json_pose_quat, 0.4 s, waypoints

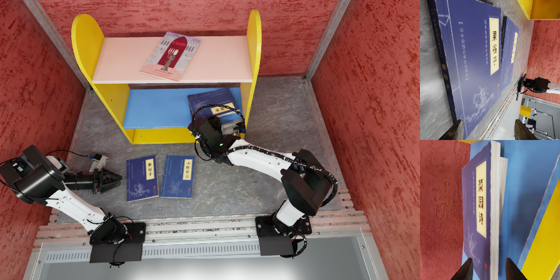R 364 -69 187, 88 -7 -47, -47 -15 -87, 31. L 189 318 62, 15 -88 -45, 7 -44 90, 49. Camera -125 -50 919, 49 0 -87, -4 -100 -2
{"right": {"position": [0.364, -0.069, 0.187], "rotation": [0.313, -0.637, 0.573, -0.409], "gripper": 0.031}, "left": {"position": [0.189, 0.318, 0.062], "rotation": [0.525, 0.847, 0.072, 0.046], "gripper": 0.049}}

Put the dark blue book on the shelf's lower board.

{"right": {"position": [0.349, -0.074, 0.192], "rotation": [0.307, -0.655, 0.557, -0.409], "gripper": 0.032}, "left": {"position": [0.188, 0.317, 0.066], "rotation": [0.531, 0.843, 0.076, 0.041], "gripper": 0.047}}
